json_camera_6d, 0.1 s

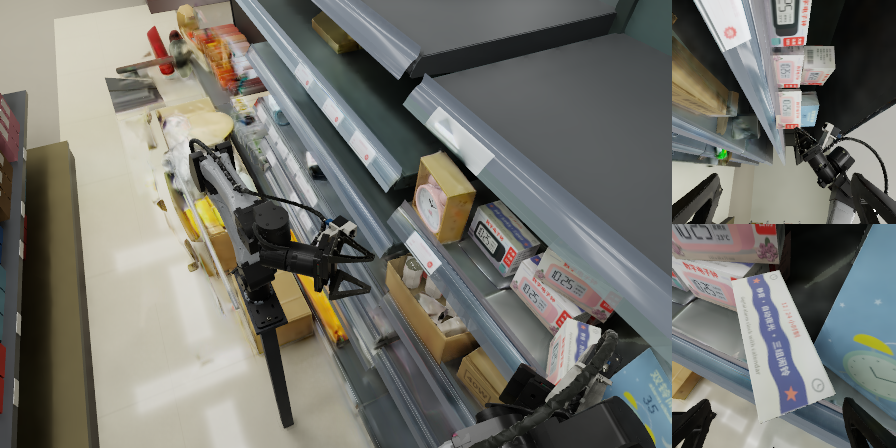R 315 238 611, 54 -9 84, 76 48 -44, 93. L 53 89 794, 96 20 -17, 1 -68 -74, 93. Camera 823, 0 -68 -73
{"right": {"position": [0.315, 0.238, 0.611], "rotation": [0.365, -0.872, -0.325, 0.759, 0.481, -0.439], "gripper": 0.093}, "left": {"position": [0.053, 0.089, 0.794], "rotation": [0.266, -0.710, 0.652, 0.008, -0.675, -0.738], "gripper": 0.093}}

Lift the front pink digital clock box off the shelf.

{"right": {"position": [0.326, 0.241, 0.630], "rotation": [0.364, -0.880, -0.305, 0.761, 0.470, -0.448], "gripper": 0.093}, "left": {"position": [0.053, 0.089, 0.794], "rotation": [0.265, -0.710, 0.652, 0.008, -0.675, -0.738], "gripper": 0.093}}
